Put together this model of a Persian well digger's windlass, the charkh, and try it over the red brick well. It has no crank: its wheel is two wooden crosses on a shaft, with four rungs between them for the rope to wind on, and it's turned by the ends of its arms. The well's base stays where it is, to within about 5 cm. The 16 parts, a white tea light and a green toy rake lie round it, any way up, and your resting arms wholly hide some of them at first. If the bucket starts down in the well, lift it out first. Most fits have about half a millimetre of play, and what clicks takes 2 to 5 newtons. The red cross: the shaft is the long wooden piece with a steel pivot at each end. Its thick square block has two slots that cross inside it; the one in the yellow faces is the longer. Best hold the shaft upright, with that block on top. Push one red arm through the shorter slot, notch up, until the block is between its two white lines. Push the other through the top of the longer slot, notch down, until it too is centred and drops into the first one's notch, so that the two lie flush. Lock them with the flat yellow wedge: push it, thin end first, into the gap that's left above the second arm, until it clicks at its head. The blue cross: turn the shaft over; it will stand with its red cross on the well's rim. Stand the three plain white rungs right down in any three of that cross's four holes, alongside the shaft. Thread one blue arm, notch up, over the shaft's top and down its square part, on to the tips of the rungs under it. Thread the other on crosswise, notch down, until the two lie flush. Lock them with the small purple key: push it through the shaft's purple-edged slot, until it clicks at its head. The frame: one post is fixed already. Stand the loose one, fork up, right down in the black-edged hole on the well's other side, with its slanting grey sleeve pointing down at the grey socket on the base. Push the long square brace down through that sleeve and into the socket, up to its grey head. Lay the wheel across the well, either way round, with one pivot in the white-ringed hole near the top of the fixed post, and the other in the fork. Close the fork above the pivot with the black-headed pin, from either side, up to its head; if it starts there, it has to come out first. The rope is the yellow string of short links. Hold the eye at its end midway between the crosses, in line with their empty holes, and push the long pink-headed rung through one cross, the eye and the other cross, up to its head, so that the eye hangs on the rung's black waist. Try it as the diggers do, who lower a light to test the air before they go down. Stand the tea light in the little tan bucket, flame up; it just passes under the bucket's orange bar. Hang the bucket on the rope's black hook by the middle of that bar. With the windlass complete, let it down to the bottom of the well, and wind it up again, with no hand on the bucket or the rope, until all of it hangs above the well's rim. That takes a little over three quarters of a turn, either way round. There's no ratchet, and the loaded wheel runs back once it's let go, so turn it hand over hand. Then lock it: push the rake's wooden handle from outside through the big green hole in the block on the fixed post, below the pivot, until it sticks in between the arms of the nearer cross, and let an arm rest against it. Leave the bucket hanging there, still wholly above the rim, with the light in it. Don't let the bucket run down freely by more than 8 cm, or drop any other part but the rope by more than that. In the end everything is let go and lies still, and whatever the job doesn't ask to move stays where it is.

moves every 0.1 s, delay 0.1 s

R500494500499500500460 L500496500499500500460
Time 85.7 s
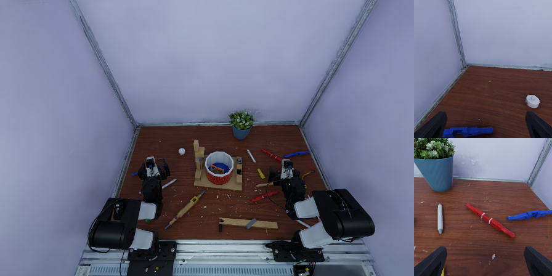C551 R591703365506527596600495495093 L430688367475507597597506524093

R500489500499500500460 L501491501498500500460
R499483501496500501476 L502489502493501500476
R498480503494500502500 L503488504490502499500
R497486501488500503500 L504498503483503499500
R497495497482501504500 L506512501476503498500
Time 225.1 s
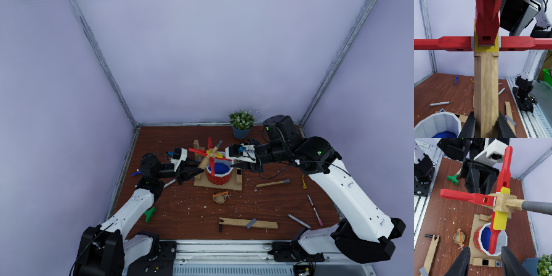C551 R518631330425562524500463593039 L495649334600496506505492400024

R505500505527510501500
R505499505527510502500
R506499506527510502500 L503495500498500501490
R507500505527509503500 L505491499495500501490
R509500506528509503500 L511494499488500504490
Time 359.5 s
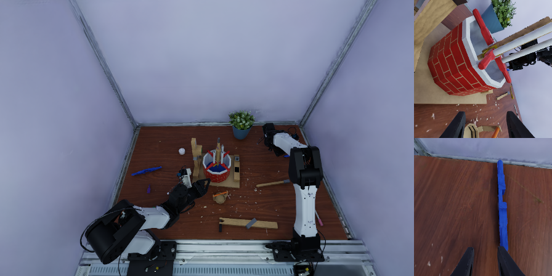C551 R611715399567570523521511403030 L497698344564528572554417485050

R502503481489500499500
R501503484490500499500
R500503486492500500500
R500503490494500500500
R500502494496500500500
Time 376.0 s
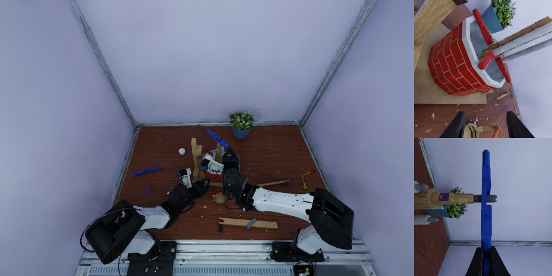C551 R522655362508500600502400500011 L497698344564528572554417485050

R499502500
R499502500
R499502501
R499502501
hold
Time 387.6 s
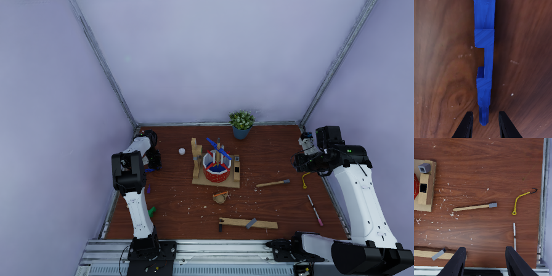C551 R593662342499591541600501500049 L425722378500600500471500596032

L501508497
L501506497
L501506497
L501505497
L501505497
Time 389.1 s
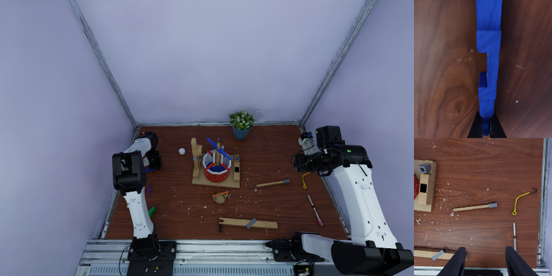C551 R593662342499591541600500500049 L425725377500600500472500596010

L500500500500500500491
L500500500500500500491
L500490498499500500491
L500480496
L500473498
L499466503
L499469505
L499476502
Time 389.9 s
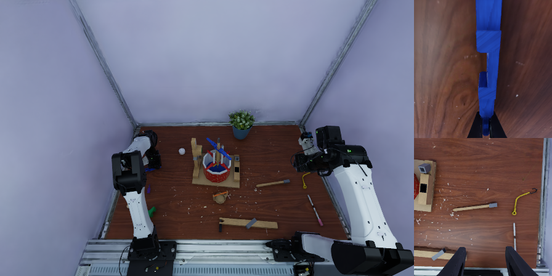C551 R593662342499591541600500500049 L425721377500600498472502596010

L500483499
L500483500
L500483502503500500491
L499484503504499500491
L499487504504499500491
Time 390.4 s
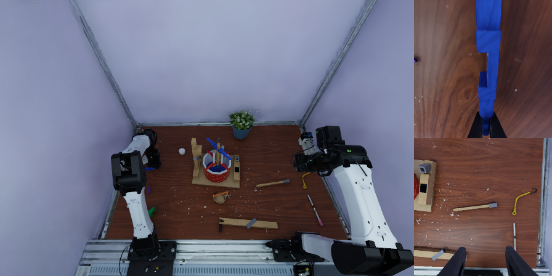C551 R593662342499591541600500500049 L425719376500600497472503596010

L500493503
hold
L501502500
L501502500
L501502500
L501502500
L501502500
L501502500
L501502500
L500502500
L500502500
R494496502502497500480 L504491498501503499491
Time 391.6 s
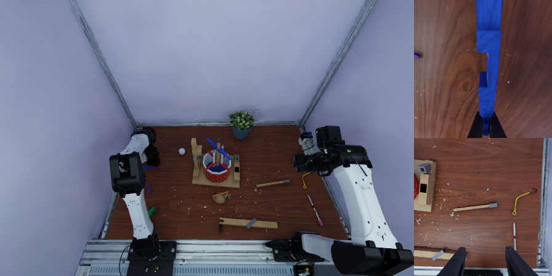C551 R593662342499591541600500500049 L425715377500600500472500596010

R488491505504494499480 L508480495502506497491
R476493510508488499489 L516471488503512494491
R467496514511483498500 L523464483505517492491
R461502515514480498500 L530466477506522490491
R459507515515479497500 L536473473505525488491
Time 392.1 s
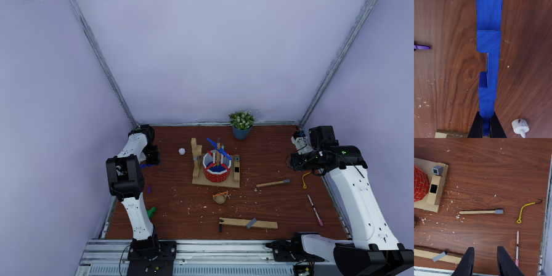C551 R585661345495589546599499513029 L428707375506600505480496598010

R459508516516478498500 L539480472505526487491
R458506518518478498500 L539483472506527487491
R458504517519478499500 L540483473507527487491
R457503515519477499500 L540482474509527487491
R458500513520477500500 L541483474510527487491
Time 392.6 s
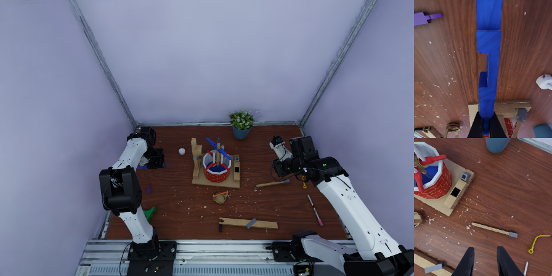C551 R569667348482581555591493540029 L441699364522597508507490599010

R457499510520477500500 L541484473510526487491
R456498507520476501500 L541485474511526486491
R456497505520476501500 L540485475512526486491
R458496504520476502500 L540485474512525486491
R458495502521476502500 L540484475513525485491
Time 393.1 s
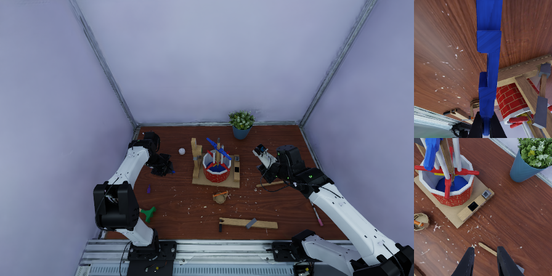C551 R553671349466571562576482562029 L456692353539592508533477591010

R459493500521475502500 L541483475513525485491
R459491498522475501500 L540483474513525485491
R471488500517481502500 L529488483510519489491
R472487498518482502500 L528488482510518488491
R471487496519480502500 L530487479511519487491
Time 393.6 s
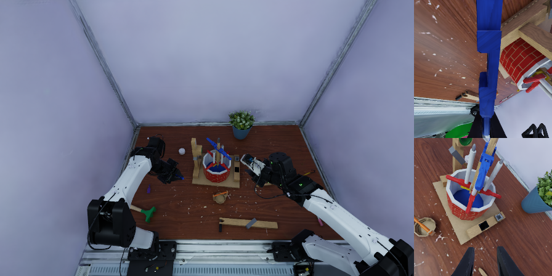C551 R541672348449559563557469576029 L468687343554584506551461577010

R476491495515484501500 L525490482509516489491
R475490494516482501500 L528486480510518488491
R474489494518481501500 L529484479511519487491
R479492494515484501500 L525488482509516489491
R478492492516482500500 L526485479509517488491
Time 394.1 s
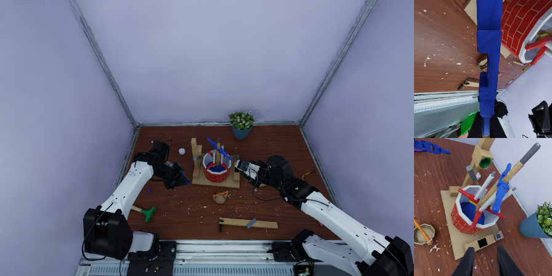C551 R533671346437549561542455579029 L478682334565576502559449562010

R476491491518481500500 L527484477510519487491
R480493492514484500500 L523488480508516489491
R480498491514483499500 L524485477509517488491
R480501491514482499500 L525483474510518486491
R483503491511485499500 L521486479508516488491
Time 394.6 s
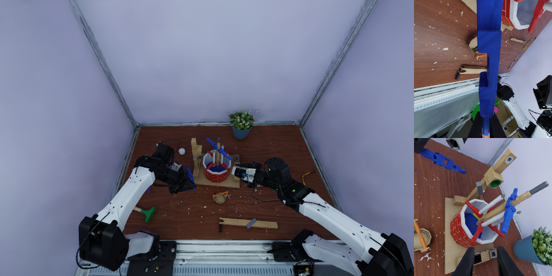C551 R527669344428540556527442577029 L485677326572569495563438546010

R482501491513484499500 L522483477509517487491
R481496490516482499500 L524481475510519486491
R480496490519479499500 L527478469511522484491
R480497489521478498500 L525476468511522483491
R485497491516483499500 L517483479509515487491
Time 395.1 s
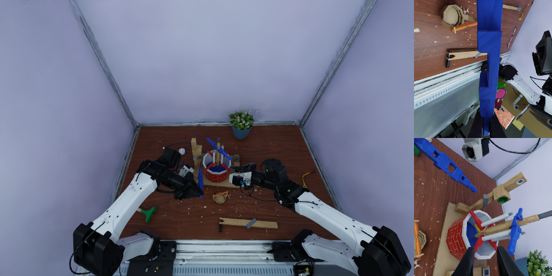C551 R521670342419535547511430570029 L493671315578561484563426526010

R487496491517482499500 L513487485507512489491
R487496492518481499500 L511489488506510491491
R486498492520479499500 L510492491505508492491
R487499493521478499500 L508493494505506493491
R488495493523478501500 L506494498504504494491
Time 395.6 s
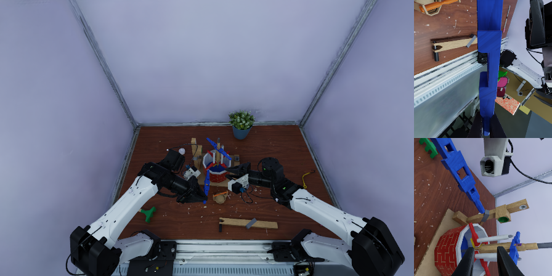C551 R516670340411529535495417556029 L497668310580556477559421515010

R489492492524477502500 L505495499504504494491
R488492495524477502500 L505496499503504495491
R487493499522479502500 L505496499503504495491
R489492500518483503500 L504497499503503496491
R490492499514488503500 L503499500502502497491
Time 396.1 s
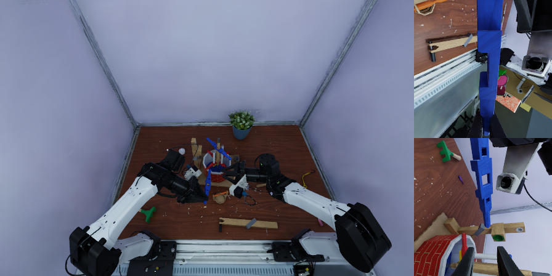C551 R512671340405524519483407533029 L498666309581554476557419512010

R491494498510491503500
R490495499507493502500
R489497500505494501500
R490498500504495501500
R491498498503496501500
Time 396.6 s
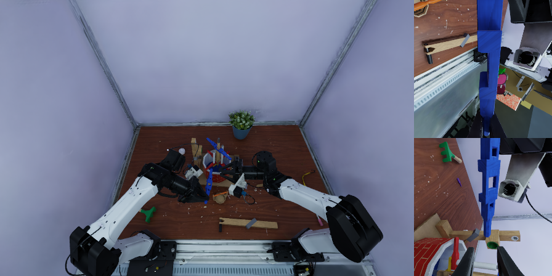C551 R509671341403522514482405524029 L498666309582552476555417510010

R494498497502496501500
R496497498501497501500
R496497498501497501500
R496497498501497501500
R497498498501497501500
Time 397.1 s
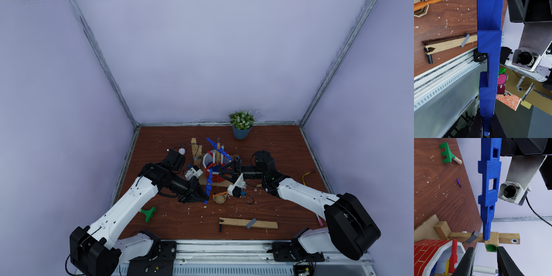C551 R508671341403521513482404522029 L498666309582552476555417510010

R497498498
R498499498
R499499499
hold
hold
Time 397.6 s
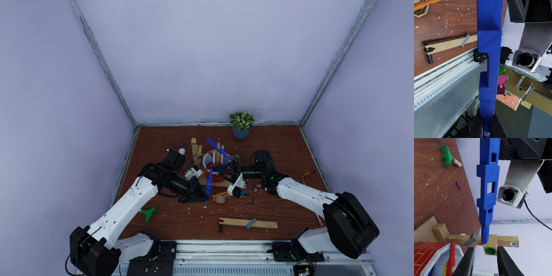C551 R508670340403520511482404521029 L498666309582552476555417510010

hold
hold
R495501502
R489501503499502500500
R486502503
R487502503498503500500
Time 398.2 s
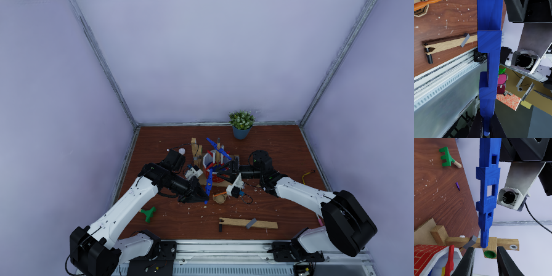C551 R505671340403520509482404521029 L498666309582552476555417510010

R490501505498503500500
R494500506498504500500
R495501506498503500500
R494502504498503500500
R493503504498502500500
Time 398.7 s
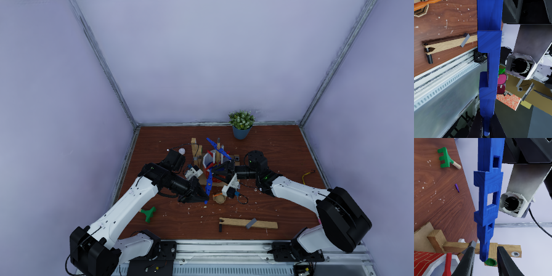C551 R502671340402520509482404521029 L498666309582552476555417510010

R493503503498502500500
R496501504498503500500
R498500504498503500500
R500500504498503500500
R500500504498503500500
